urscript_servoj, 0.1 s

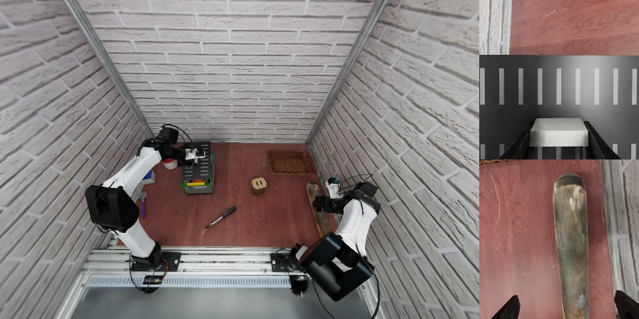R joints -48 72 58 -58 -17 -42, 218 -468 142, 42 -2 -91, -6 -100 0, 95. L joints -8 104 95 -51 23 78, 441 179 192, 40 -45 -80, -91 -7 -41, 50. Camera -52 -55 810, 62 -1 -78, 0 -100 1
servoj([-0.8308, 1.2520, 1.0092, -1.0071, -0.3046, -0.7263]) # right
rq_move(0) # right
servoj([-0.1359, 1.8190, 1.6630, -0.8859, 0.3972, 1.3599]) # left
rq_move(120) # left

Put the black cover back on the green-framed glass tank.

rq_move(1) # right
servoj([-0.1327, 1.8063, 1.6149, -0.8519, 0.4204, 1.3518]) # left
rq_move(231) # left
